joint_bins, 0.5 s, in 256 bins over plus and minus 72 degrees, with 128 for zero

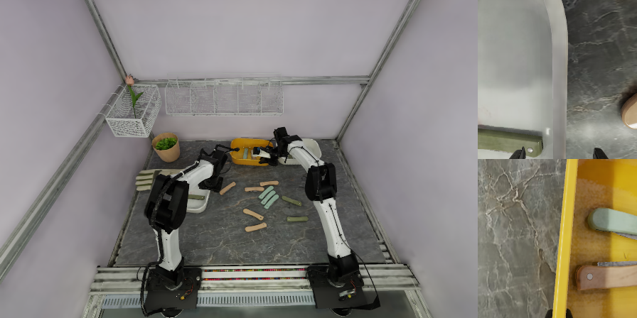R joints 15 150 137 -56 -32 -73, 536 -65 54, 16 60 -79, 98 0 20, 6. L joints -22 110 79 -52 -14 -11, 369 197 63, 20 18 -96, -15 -97 -21, 45. Camera -124 70 875, 64 -1 -77, -2 -100 1

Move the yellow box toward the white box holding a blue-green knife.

128 127 127 129 128 128 0 128 129 127 130 128 128 113
